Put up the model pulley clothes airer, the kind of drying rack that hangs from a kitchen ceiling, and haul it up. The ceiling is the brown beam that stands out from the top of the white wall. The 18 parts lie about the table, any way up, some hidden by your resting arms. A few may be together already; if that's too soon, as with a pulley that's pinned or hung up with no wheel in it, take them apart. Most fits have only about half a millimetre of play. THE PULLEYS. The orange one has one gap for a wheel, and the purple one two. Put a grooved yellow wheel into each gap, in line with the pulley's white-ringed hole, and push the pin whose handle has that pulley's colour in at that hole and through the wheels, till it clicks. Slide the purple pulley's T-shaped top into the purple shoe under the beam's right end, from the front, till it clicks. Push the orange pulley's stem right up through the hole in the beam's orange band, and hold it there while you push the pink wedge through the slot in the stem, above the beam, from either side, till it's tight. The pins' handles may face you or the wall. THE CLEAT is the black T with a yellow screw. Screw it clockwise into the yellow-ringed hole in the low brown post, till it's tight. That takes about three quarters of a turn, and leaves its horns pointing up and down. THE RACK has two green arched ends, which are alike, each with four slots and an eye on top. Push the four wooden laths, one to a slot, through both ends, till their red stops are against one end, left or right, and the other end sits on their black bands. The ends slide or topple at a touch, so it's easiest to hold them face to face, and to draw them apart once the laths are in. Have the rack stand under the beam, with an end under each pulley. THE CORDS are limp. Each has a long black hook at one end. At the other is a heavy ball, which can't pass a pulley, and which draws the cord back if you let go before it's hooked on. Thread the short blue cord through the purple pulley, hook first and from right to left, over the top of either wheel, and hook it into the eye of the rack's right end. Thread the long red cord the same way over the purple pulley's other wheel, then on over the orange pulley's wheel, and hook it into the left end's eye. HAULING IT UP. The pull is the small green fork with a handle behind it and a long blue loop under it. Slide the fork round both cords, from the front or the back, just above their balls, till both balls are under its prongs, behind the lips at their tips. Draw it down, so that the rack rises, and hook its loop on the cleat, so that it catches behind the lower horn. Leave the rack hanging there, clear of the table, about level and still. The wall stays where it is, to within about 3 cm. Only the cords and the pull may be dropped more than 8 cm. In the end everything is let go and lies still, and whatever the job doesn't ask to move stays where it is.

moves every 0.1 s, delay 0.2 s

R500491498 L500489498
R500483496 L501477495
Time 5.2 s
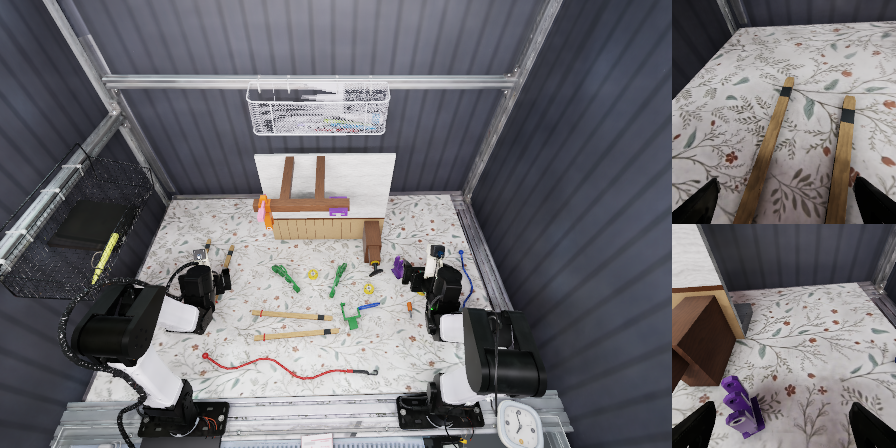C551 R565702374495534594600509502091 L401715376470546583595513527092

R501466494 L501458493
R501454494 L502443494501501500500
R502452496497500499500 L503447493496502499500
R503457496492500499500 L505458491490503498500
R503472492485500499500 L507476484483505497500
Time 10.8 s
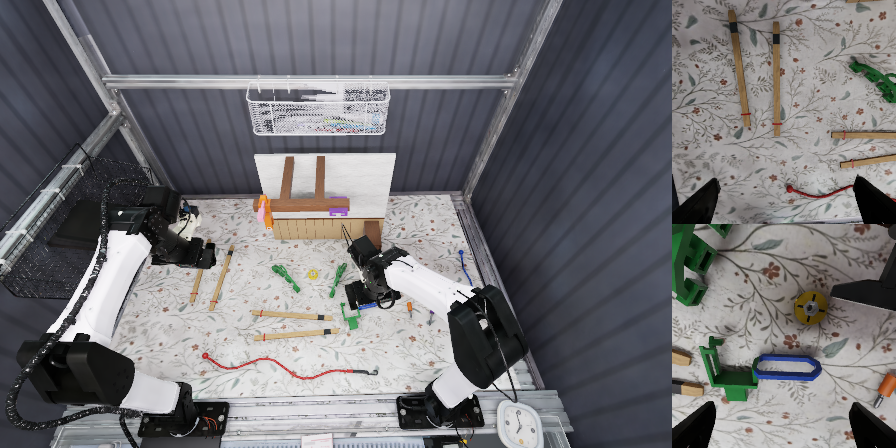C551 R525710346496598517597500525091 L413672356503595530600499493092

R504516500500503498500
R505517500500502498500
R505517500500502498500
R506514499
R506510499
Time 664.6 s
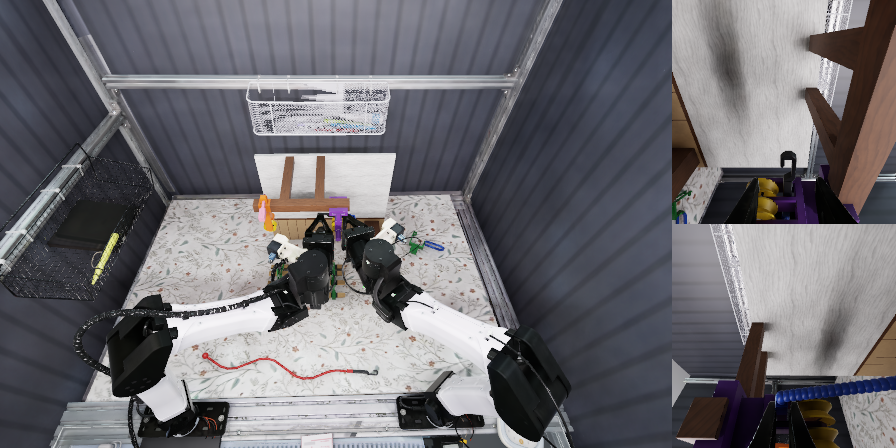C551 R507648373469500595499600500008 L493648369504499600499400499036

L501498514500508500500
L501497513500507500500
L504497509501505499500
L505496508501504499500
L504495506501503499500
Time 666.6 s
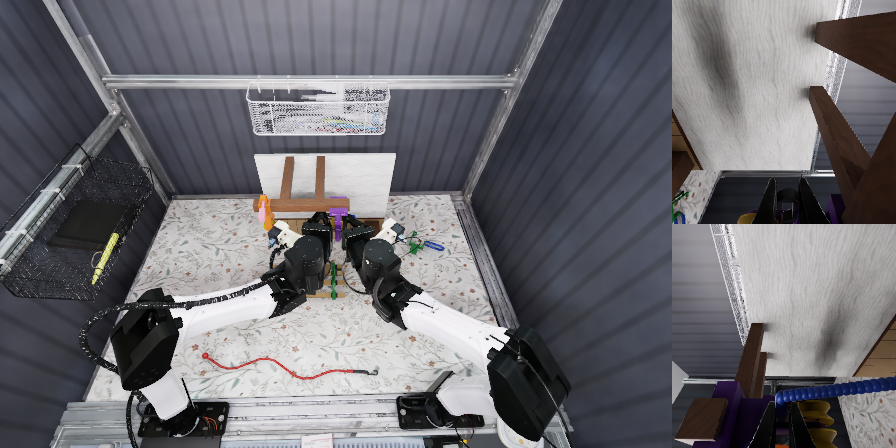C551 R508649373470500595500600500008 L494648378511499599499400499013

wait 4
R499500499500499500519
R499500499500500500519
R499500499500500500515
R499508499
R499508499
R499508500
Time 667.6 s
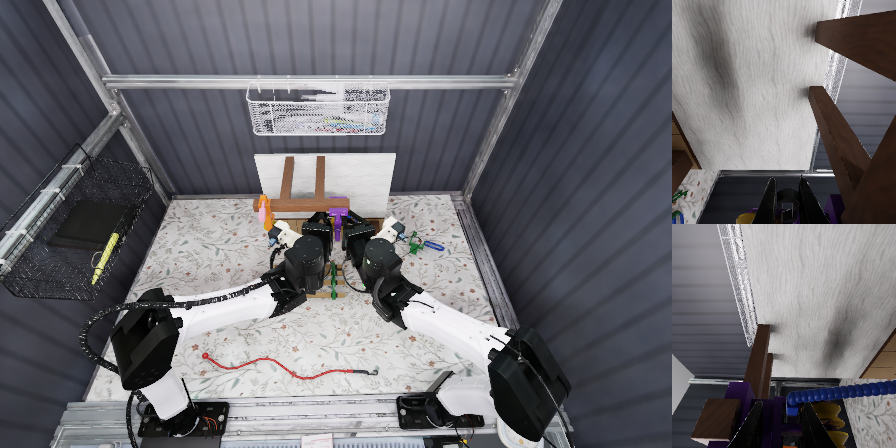C551 R508647373470498595498600502025 L494648378512499599498400499013

R499508499
R500508499
R503508496
R505508493
R511508487
R515506483
R517500481
R519492481
R515490488503500502500 L498499500
R510492493503501502500 L497499500
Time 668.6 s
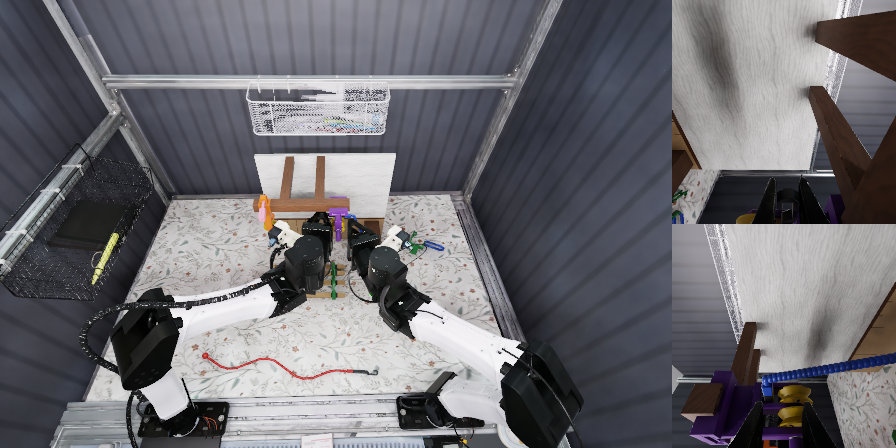C551 R511651368469503595502600497025 L494648378512499599498400499013

R506493498502501502500 L494499500
R506494500502501502500 L490499500
R507493500503501502500 L486499499
R507492500503502502500 L483500498
R505491487503501502507 L477499498
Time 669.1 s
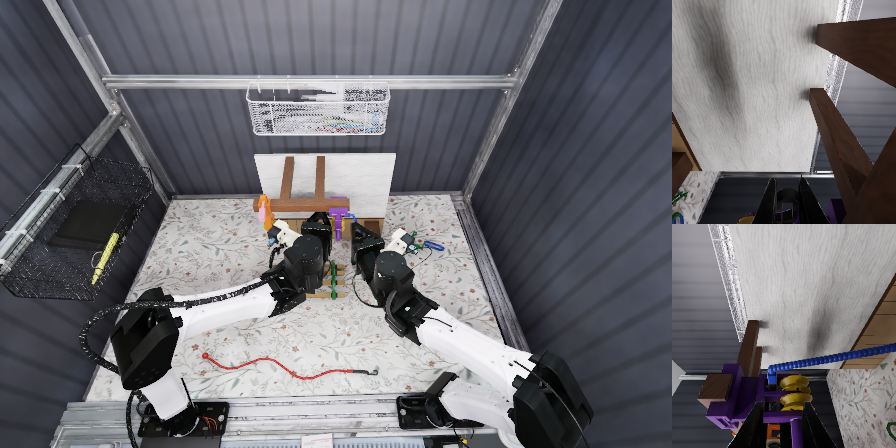C551 R512651365468503595502600497025 L493648378512499599499400500013

R505490475503502503507 L475496498
R497493465502500502500 L475496497
R489498463501499501500 L476497497
R490505472499500499500 L477497498
R482509483498499498500 L473496500501497499490
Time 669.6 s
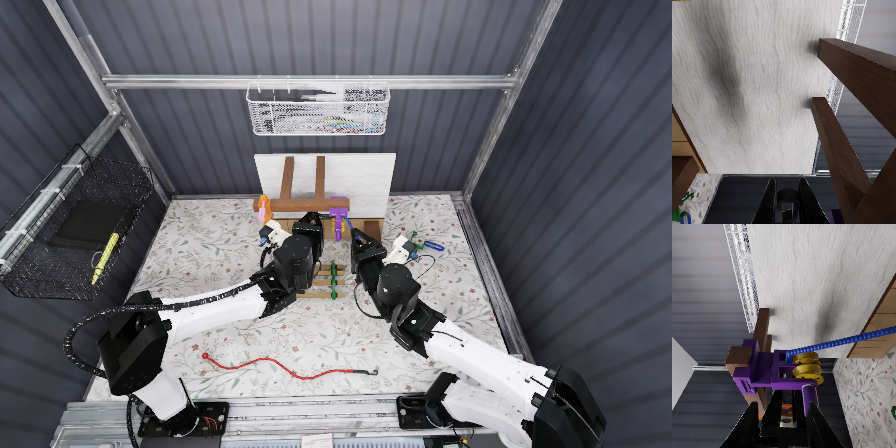C551 R510647354463498593498600502032 L489649378515500599499400500013

R474509492498497498500 L469496501501496499490
R469508496499495499500 L467496501501495500490
R467502502500495501500 L475497491501495499490
R468491505502494504500 L485500479501496500490
R477483506503496506500 L489501479501496500490
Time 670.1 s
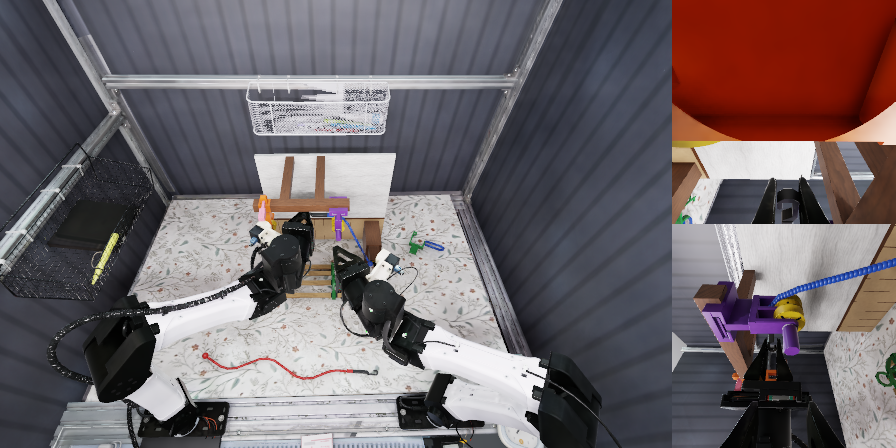C551 R500654349457504590503600497032 L483649378513500599499400500013

R485479510504497507500 L490499477501495499490
R491479515504499506500 L492498475502496498490
R494481514503499506500 L494497478502497498490
R496483510503500505500 L494497478502498498490
R497484504503500505500 L494497480502498498490
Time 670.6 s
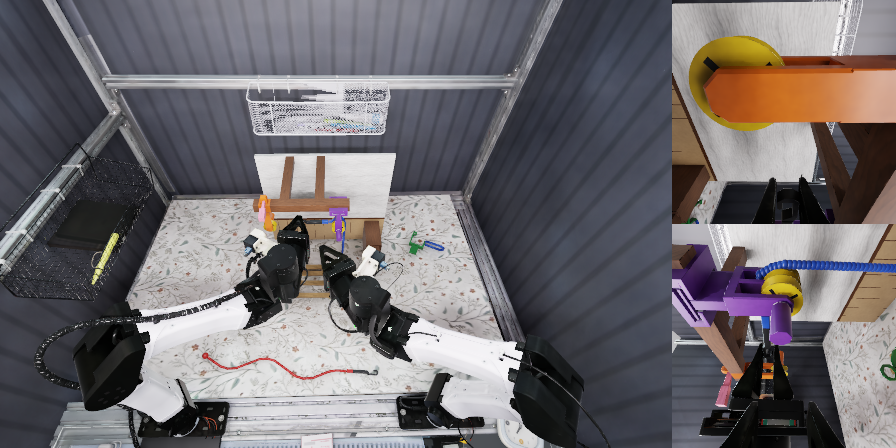C551 R493654352453504588504600497032 L480650373508501600500400501013

R497484503503500505500 L493498481
R497485503502500504500 L494498482501498499490
R497486504502500504500 L496499482
R498488503502500504500 L497501481
R499493502 L496501485
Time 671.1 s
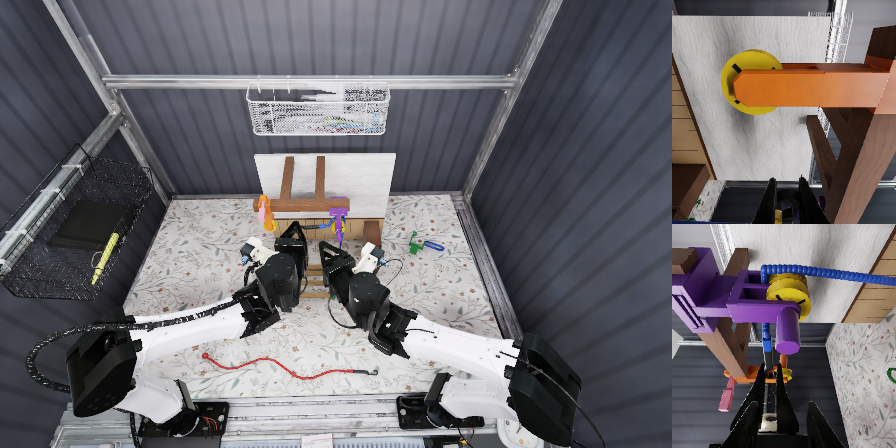C551 R493652353453502588501600499032 L478650367505500600499400500013

R500498501 L497501485501499500490
L496501486
L496501486
L496500489
L495498492
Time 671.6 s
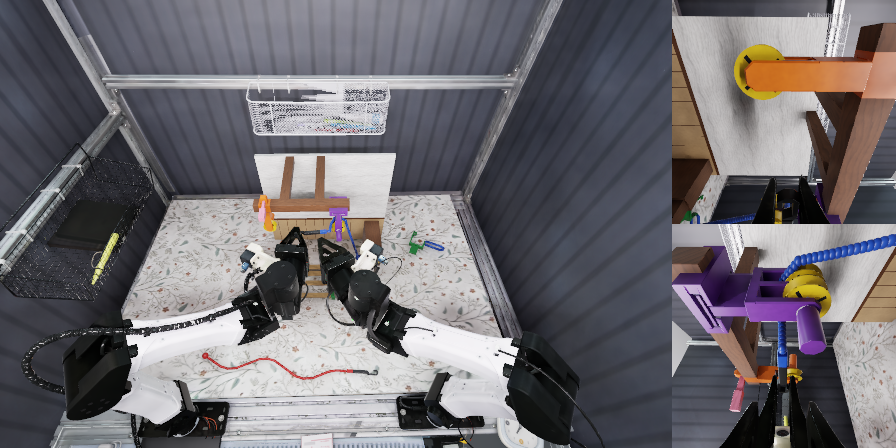C551 R492650353452500588499600500032 L479651364504500600499400500013

L496498493
L497499493
L497499493
L498499493
L500500495
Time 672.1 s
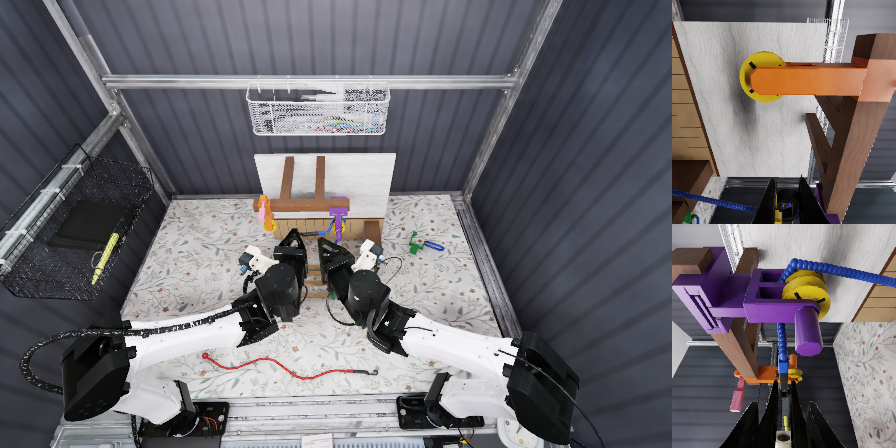C551 R492650353452500588499600500032 L477650363502499600498400499013

L502501496
L501501499
L502501499
L502501499
hold
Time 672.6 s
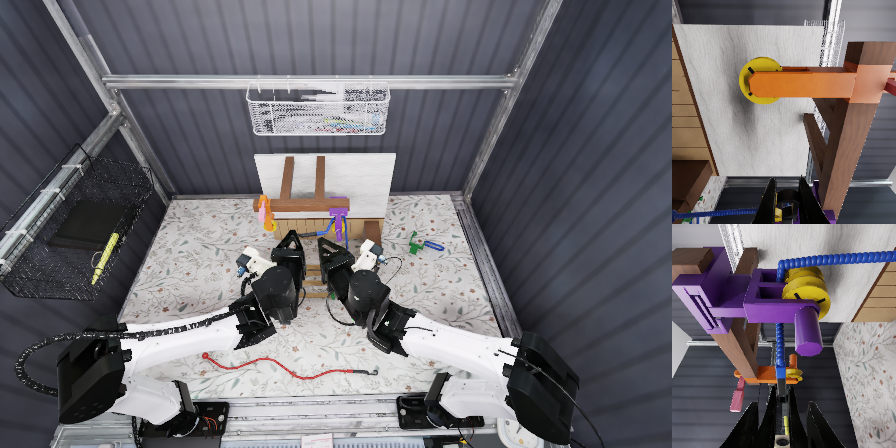C551 R492650353452500588499600500032 L477650362503498600498400499013

hold
hold
hold
hold
hold
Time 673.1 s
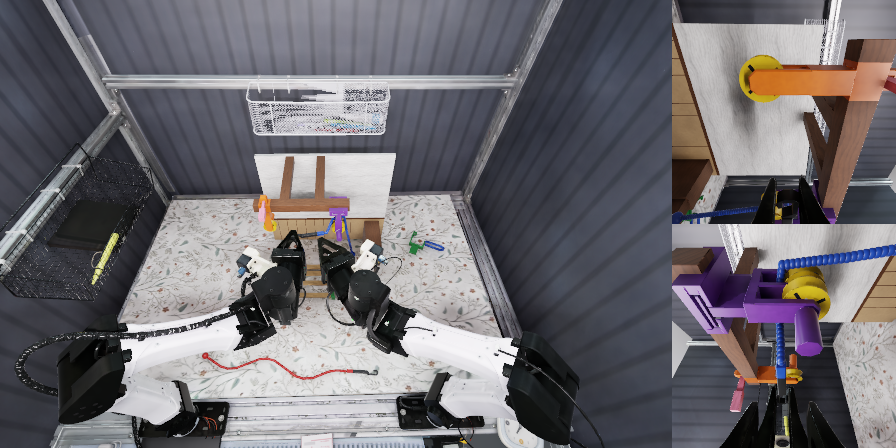C551 R492650353452500588499600500032 L477650362503498600498400499013

hold
hold
hold
hold
hold
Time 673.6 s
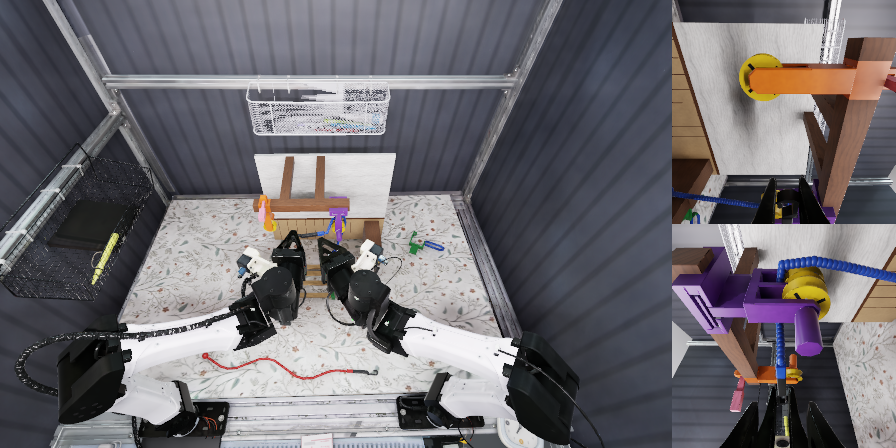C551 R492650353452500588499600500032 L477650362503498600498400499013

hold
hold
hold
hold
hold
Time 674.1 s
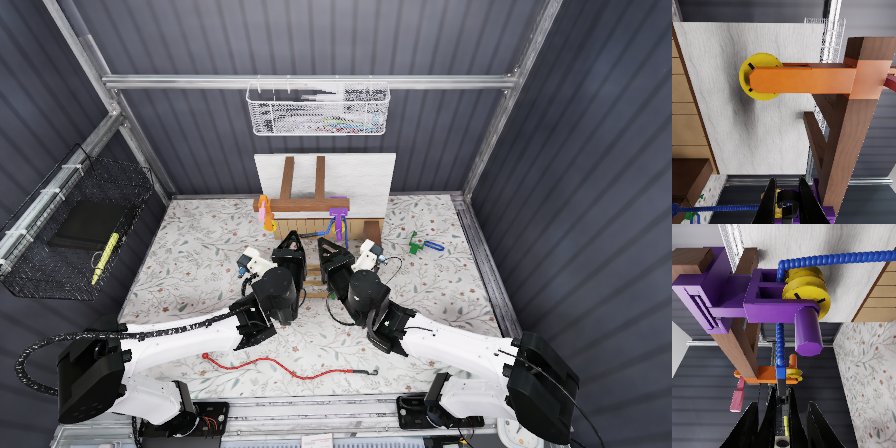C551 R492650353452500588499600500032 L477650362503498600498400499013

hold
hold
hold
hold
R496499506500497499500
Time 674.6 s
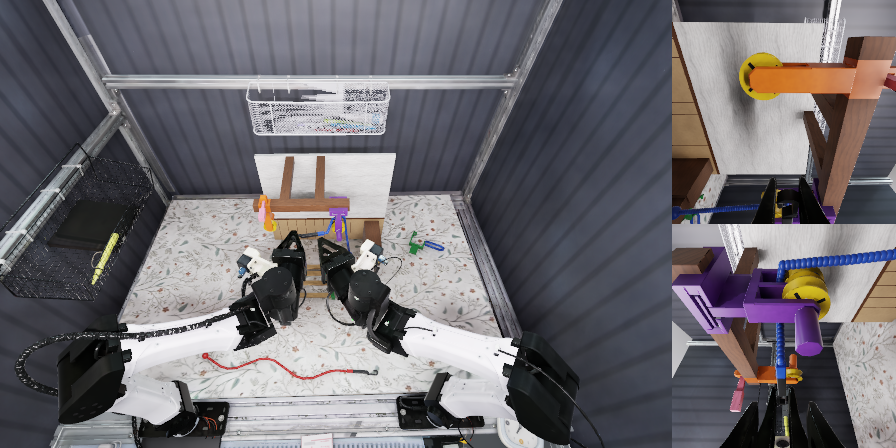C551 R492650353452500588499600500032 L477650362503498600498400499013

R492498510501494498500
R489498511501492498500
R487499508501492498500
R487499504501493499500
R488498504501495499500
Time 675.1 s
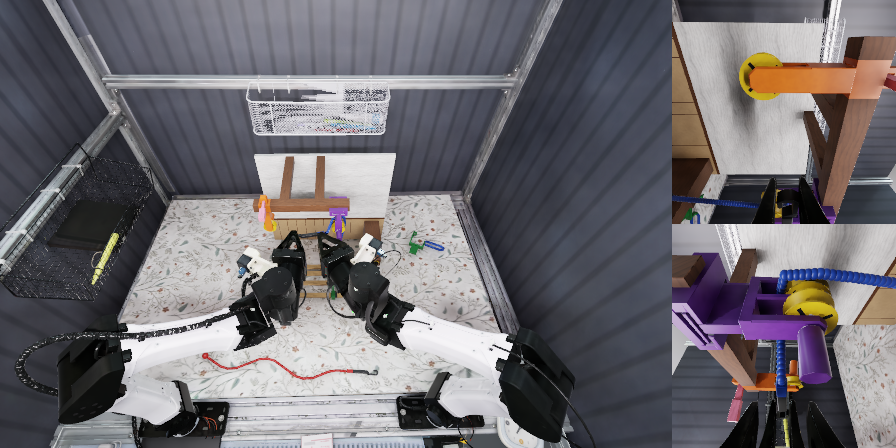C551 R492650357451500587499600499032 L477650362503498600498400499013

R492497502501496499500
R494495503502497500500
R494496504
R494497503
R495496502
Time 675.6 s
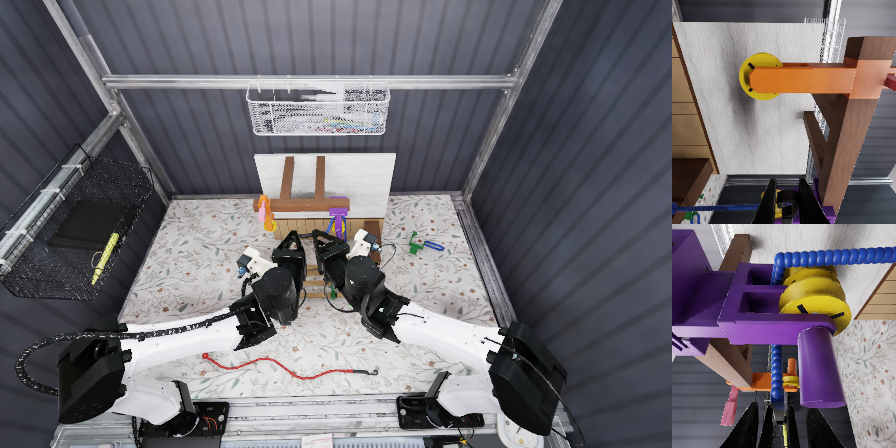C551 R489651360447501585500600499032 L477650362503498600498400499013

R496494501
R497494501
R497495500
R497496499
R498496499
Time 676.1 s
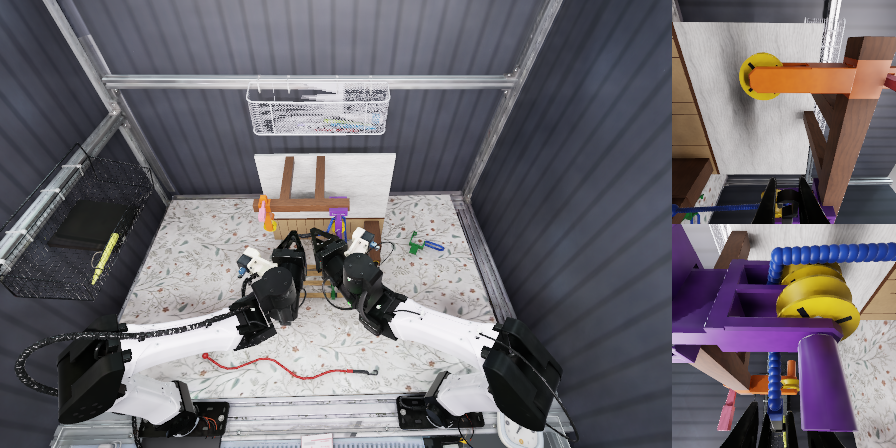C551 R488651361447501585500600499032 L477650362503498600498400499013

R498496499502499500468
R498496499502499500468
R498497500501499500488
R499498500501499500493
R499498499501500500493
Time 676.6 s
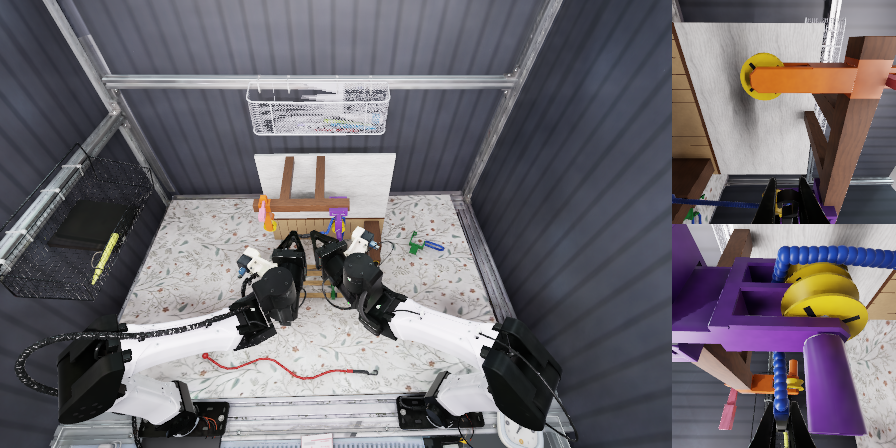C551 R488651361447501585500600499008 L477650362503499600499400499013

R499498499501500500493
R499498499
hold
hold
hold
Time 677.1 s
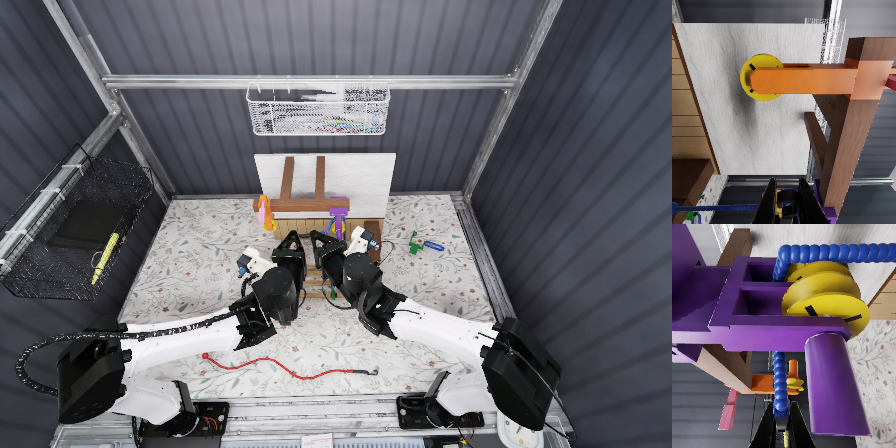C551 R487650361446500584500600500008 L477650362503499600499400499013

hold
hold
hold
hold
hold
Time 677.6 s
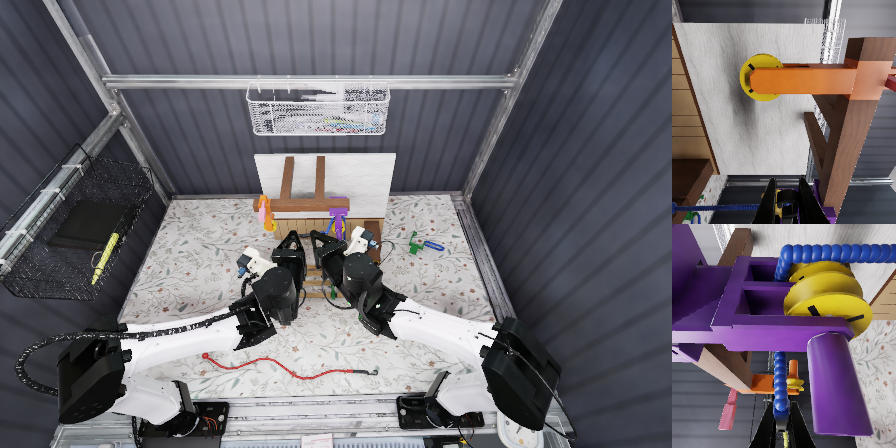C551 R487650361446500584501600500008 L477650362503499600499400499013

hold
hold
hold
hold
hold
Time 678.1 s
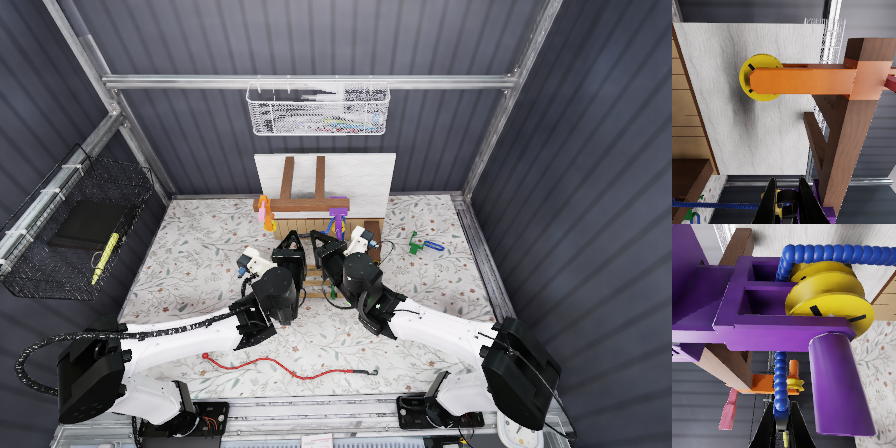C551 R487650361446500584501600500008 L477650362503498600498400499013

hold
hold
hold
hold
hold
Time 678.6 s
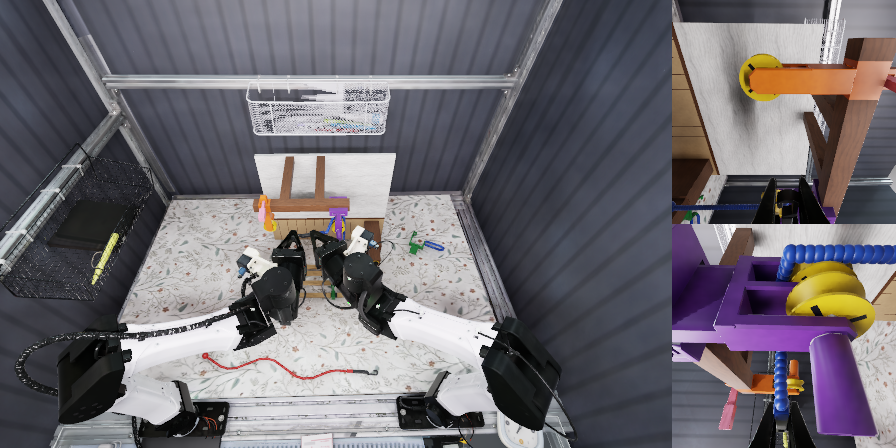C551 R487650361446500584501600500008 L477650362503498600498400498013

hold
hold
hold
hold
hold
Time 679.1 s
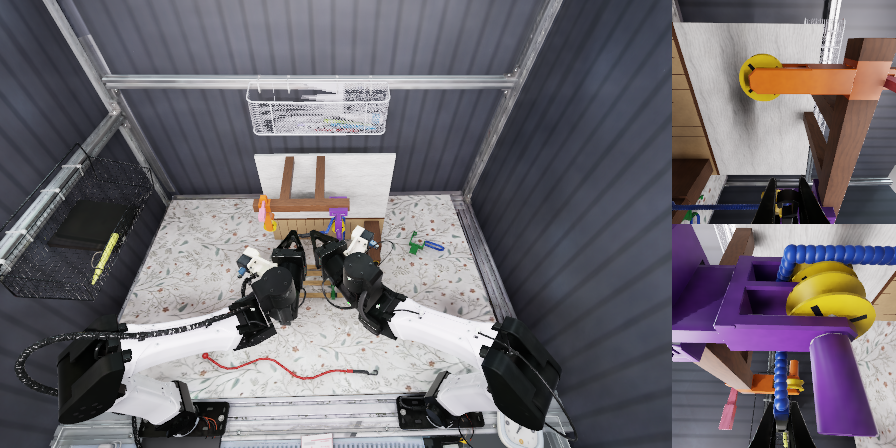C551 R487650361446500584501600500008 L477650362503498600498400498013

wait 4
L500500500500500500519
L500500500499500500519
L500500500499500500516
R500506500
R500506500
R500506500
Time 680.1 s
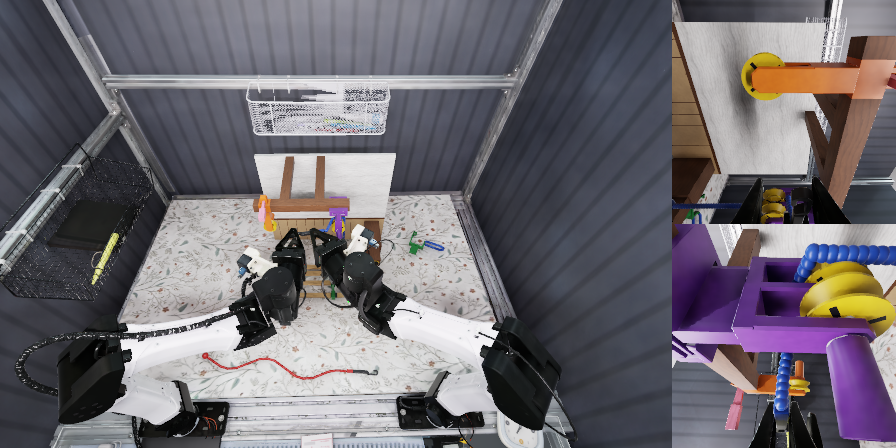C551 R487649361447498585499600502008 L477650362504499600499400499031

R501505500
R501505500 L499498499
R501505500 L499498495
R500505499 L499498491
R500505499 L498499483
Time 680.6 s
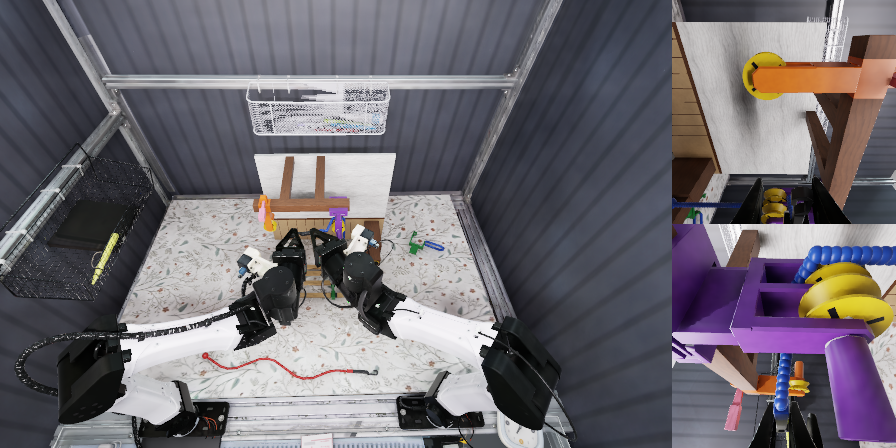C551 R487649361447498585499600502008 L478651362504500600499400500031

R500505499 L496499478
R501504500 L492499476
R501504500 L490500477501496499500
R505516493500501494493 L489512480500498506500
R509529487501503489493 L489524482499501512500
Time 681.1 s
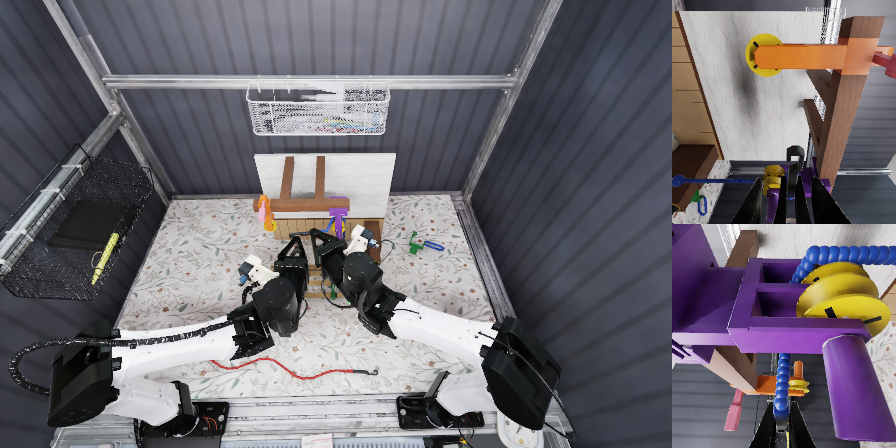C551 R487649361447499585499600501008 L480650354507499600498400500031

R515541482503505483493 L488540481499504522500
R515543476506505480493 L489547479499506527500
R515545478508507474493 L491547481500509531500
R518545484509509468493 L492543485500512532500
R518539493511511464493 L492536491501514532500
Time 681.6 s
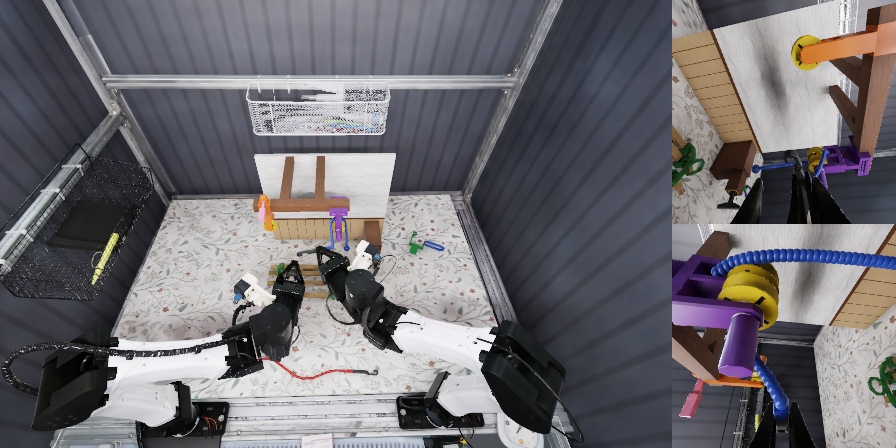C551 R492665355451508587519598502008 L477667345513507599527404503031

R518537498511511460493 L493533494501516532500
R516535502511511458493 L494531497502519532500
R516536503509511456493 L493532499502520532500
R514533505509510455493 L494531500502522532500
R513531507509510455493 L497529500502524532500
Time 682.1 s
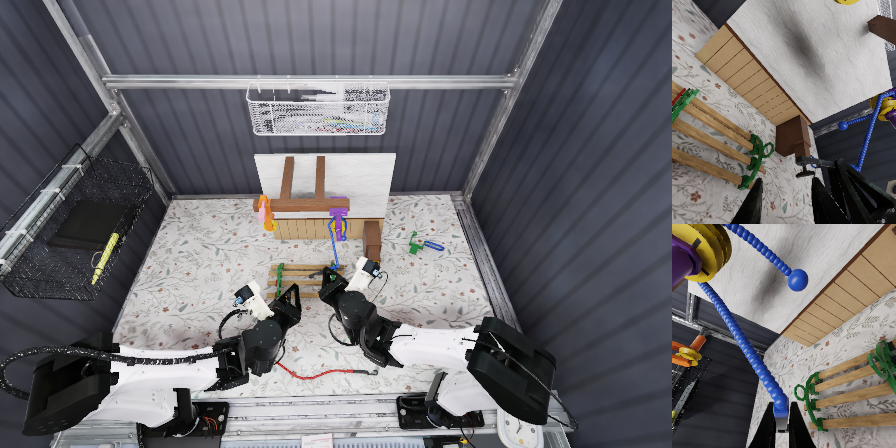C551 R496678352463517592556582508008 L474682342527517595561421497031

R510525511509510455493 L499528501502524532500
R507517514509510455493 L499531501502524534500
R500501525508509457493 L499533502501524535500
R495490534507509457493 L498535504501525536500
R495499537505507464493 L497535507501526536500
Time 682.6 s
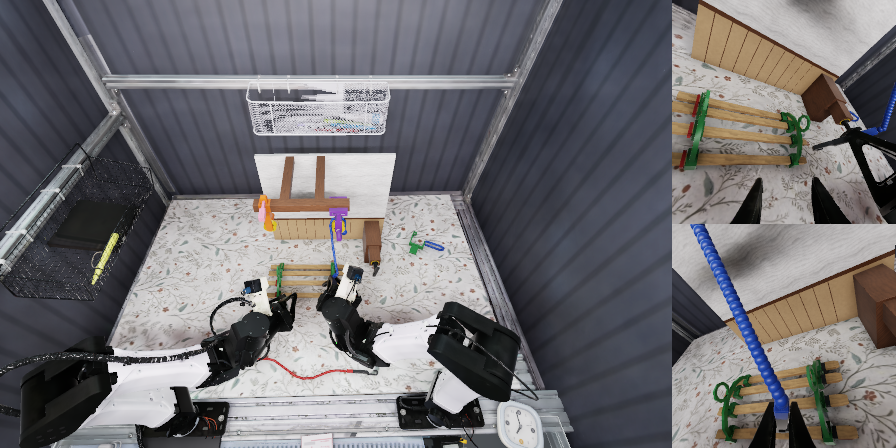C551 R498691356485524596593535506008 L472695344542533584585452477031

R499516536502506469493 L497533509500528535500
R505531526500504477493 L499520515501530529500
R504529519500503486493 L500510520502532524500
R501512511501502494493 L501503521503530519500
R499500507 L503501519503528516500
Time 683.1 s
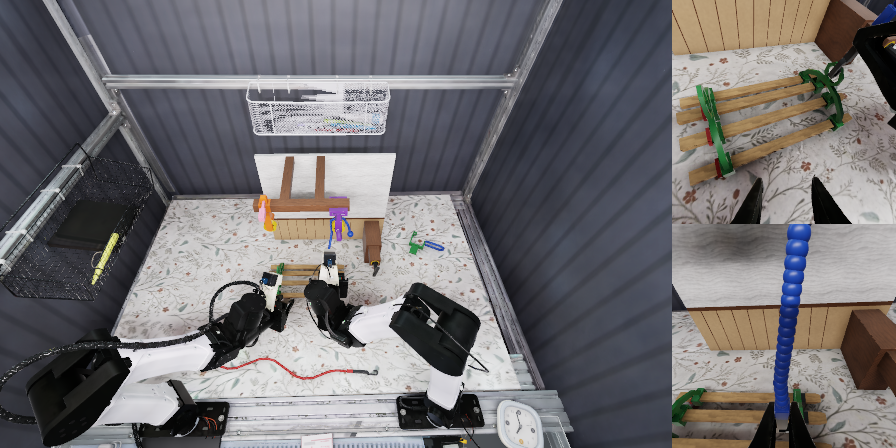C551 R496695368497524597600504502008 L468706349547553571588483455031

R498494505 L505500514502524512500
R499495504 L504500512502520509500
R500497504 L503500506502513506500
R500498503 L502501502502509504500
R501500502 L502501501502505502500
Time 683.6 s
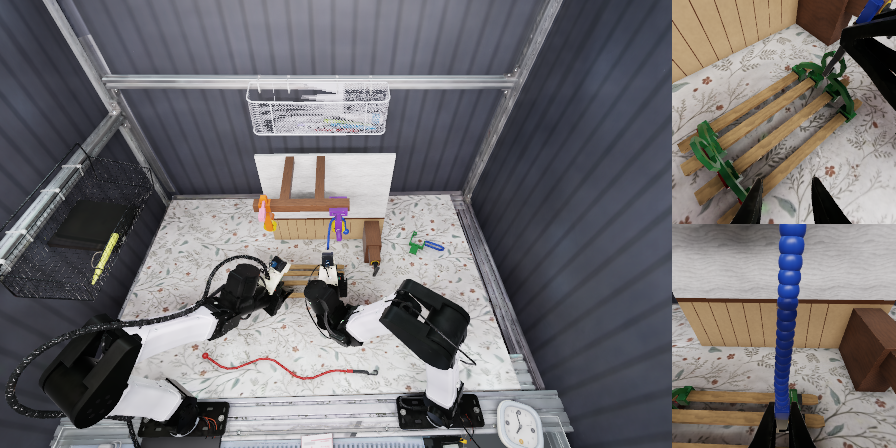C551 R496697369498523597600501502008 L468706357554562557574496433031

R501501501 L501499503503503501500
R502502500 L501497505503502500500
R502502500 L501496506504501499500
L501496506503501499500
L501495506503500499500
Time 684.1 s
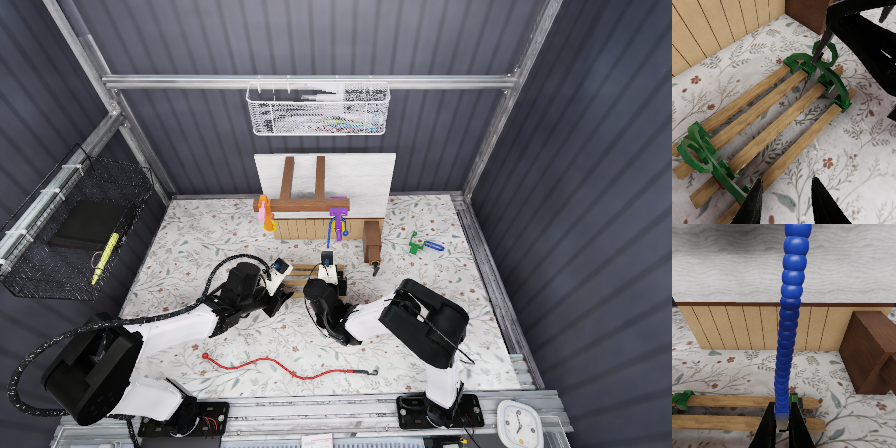C551 R496697370499523597600501501008 L468707355555564554571498430031

L501495505503500499500
L502495504503500498500
L501496503
L500498502
hold
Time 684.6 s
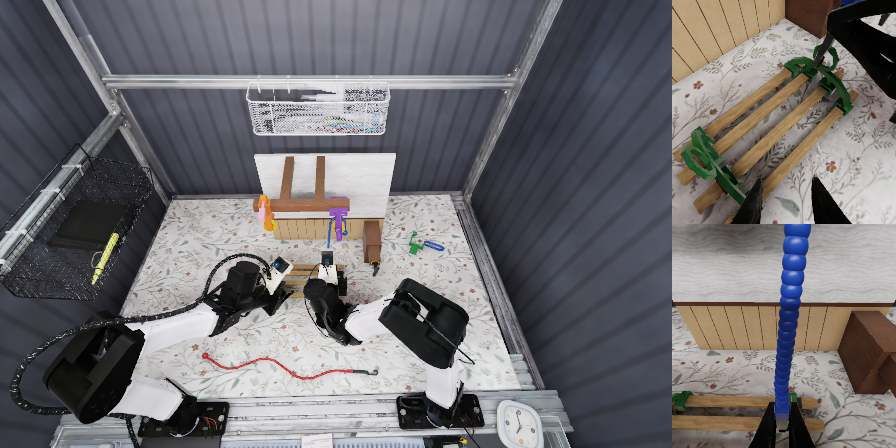C551 R496697370499523597600501501008 L468706357556562555571499429031

L500502499
L500502498
L500502498
L500502498
L500502498
L500502498
L499502498
L499502499
L499502499
L500502498
L500502499
L499502499
R501501496506499500493 L499502499
R502502493511498499493 L499502499
R504502494510499499493
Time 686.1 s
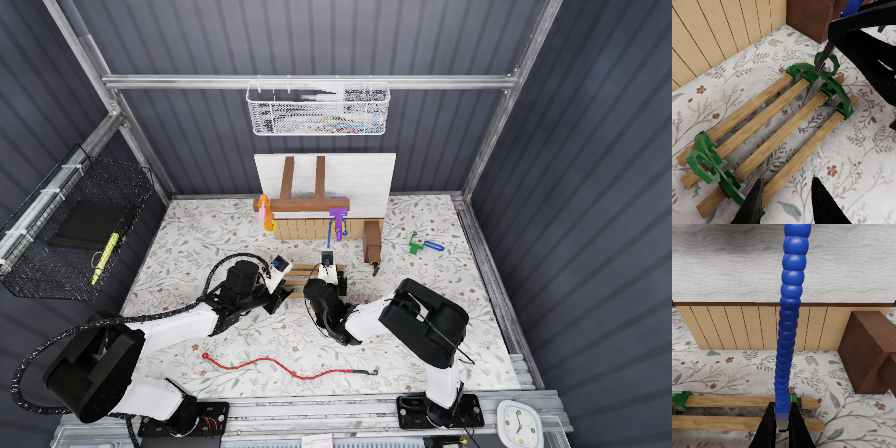C551 R496697370499522598600501501008 L468706357556561556571499429031

R503495497508499501493
R499486499506499503493
R499487499505500503493
R500492498503500502493
R500494498
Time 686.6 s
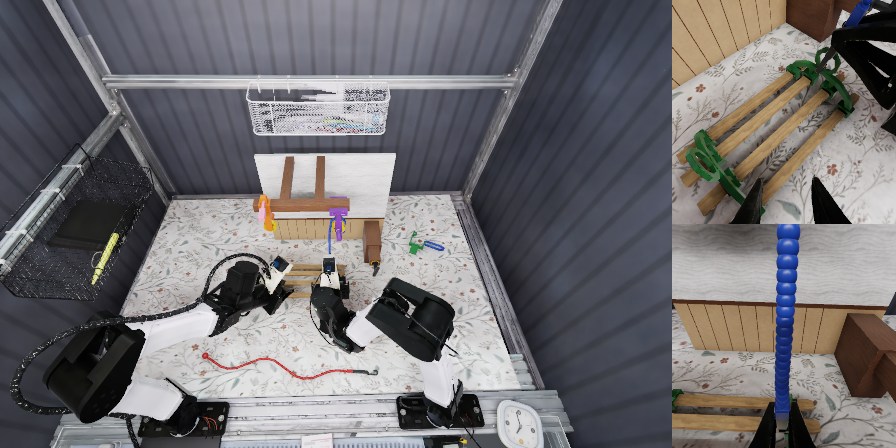C551 R497699369499515599600499501008 L468706357556561556571499429031

R501496498
R502497498
R503497499
R504497500
R504496500
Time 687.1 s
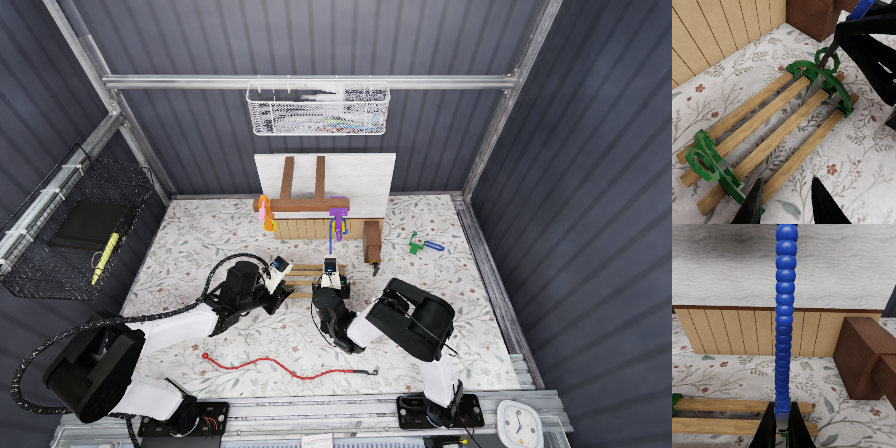C551 R498698369499514599600499501008 L468706357556561555571499429031

R503495500
R502495500
R502494501
R502494501
R501494501
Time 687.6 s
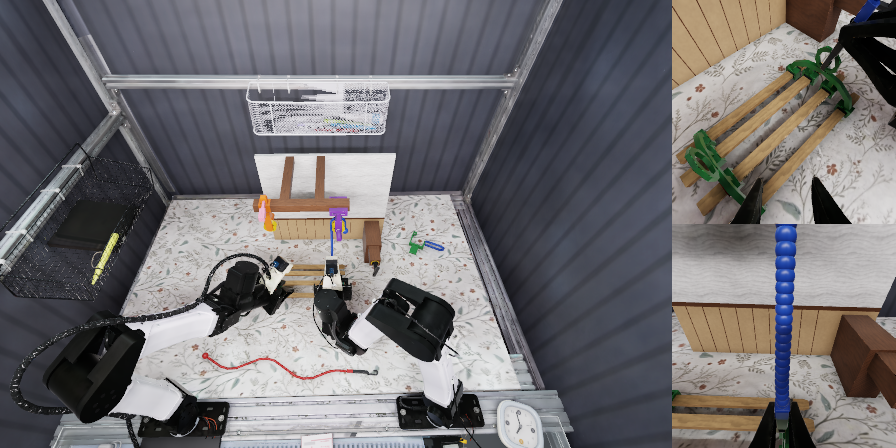C551 R499699368499514599600499501008 L468706357556561555571499429031

R500494501
R500494501
R500493501
R499492500
R498492499
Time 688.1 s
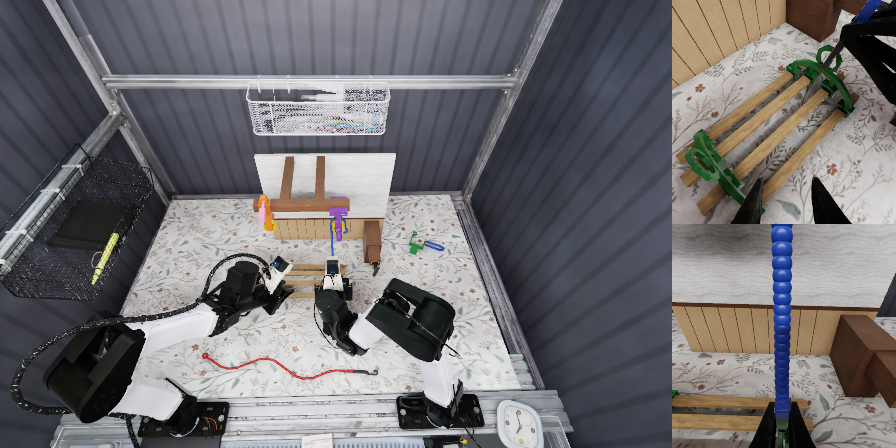C551 R500699368499514599600499501008 L468706357556561555571499429031

R498495498
R498498498
R498499497
R498499497
R498499498
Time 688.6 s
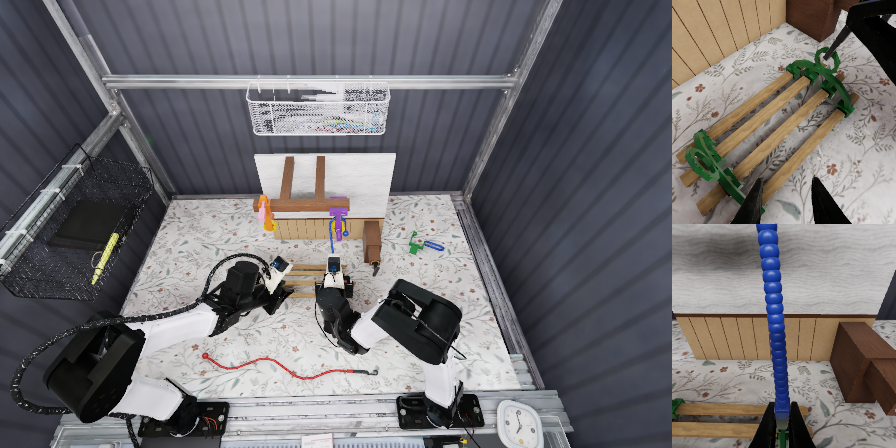C551 R500695368499512599600501501008 L468706357556561555571499429031

R499500498
R499501499
R499501499
R499501499
R498501499
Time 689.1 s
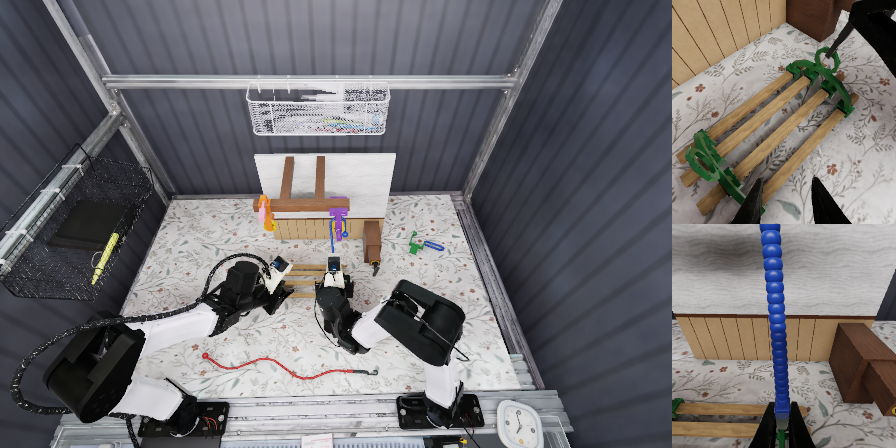C551 R500695368499513599600500501008 L468706357556561555571499429031

hold
hold
hold
R499499499
R499498499
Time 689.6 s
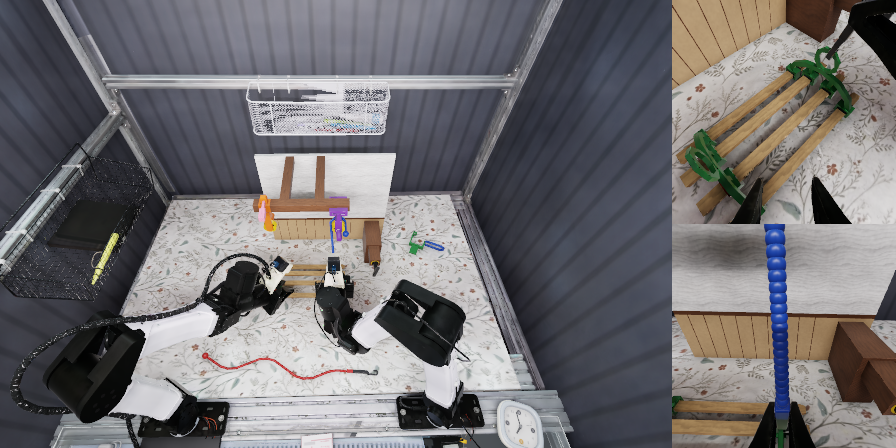C551 R500695368499514599600499501008 L468706357556561555571499429031

R499498500
hold
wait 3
R500499500500500501517
R500499500500500501517
R500499500500500501514
